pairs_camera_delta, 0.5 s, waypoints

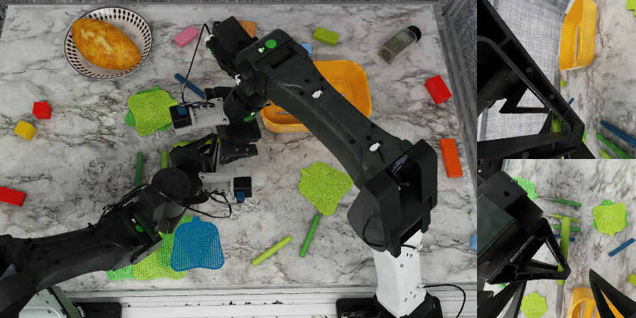R -37 -38 754, -41 46 79, -26 -89 38, 88. L -48 -32 764, 43 -71 56, 8 65 76, 12. Camera 850, 2 -36 -93

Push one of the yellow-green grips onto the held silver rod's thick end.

R: position x=+12 y=-6 z=+9 rotation rx=+1.7 ry=+4.0 rz=-0.2 grip=+3 | L: position x=-7 y=+2 z=+6 rotation rx=-0.4 ry=-2.5 rz=-0.9 grip=-12
